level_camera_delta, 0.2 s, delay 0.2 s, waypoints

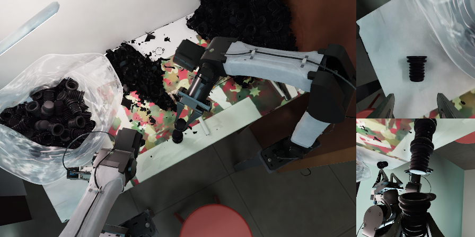R 9 648 183, -45 55 -70, 88 14 -45, 29. L -224 737 42, -51 86 -3, -4 1 100, 58. Camera 798, 0 96 29, 100 0 0

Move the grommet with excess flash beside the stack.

R490514487475510494495 L497500501500499502499
